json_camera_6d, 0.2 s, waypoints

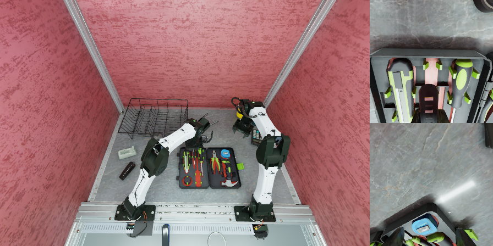R 341 72 931, 0 63 78, 81 46 -36, 55. L 53 161 911, 3 59 80, 100 -4 0, 16. Camera 898, 1 -62 -78
{"right": {"position": [0.341, 0.072, 0.931], "rotation": [0.581, -0.634, 0.510, 0.814, 0.456, -0.361], "gripper": 0.055}, "left": {"position": [0.053, 0.161, 0.911], "rotation": [-0.032, -0.803, 0.595, 0.999, -0.042, -0.002], "gripper": 0.016}}

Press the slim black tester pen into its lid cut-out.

{"right": {"position": [0.341, 0.071, 0.930], "rotation": [0.583, -0.633, 0.508, 0.812, 0.458, -0.362], "gripper": 0.056}, "left": {"position": [0.059, 0.169, 0.927], "rotation": [-0.034, -0.799, 0.601, 0.999, -0.042, 0.000], "gripper": 0.000}}
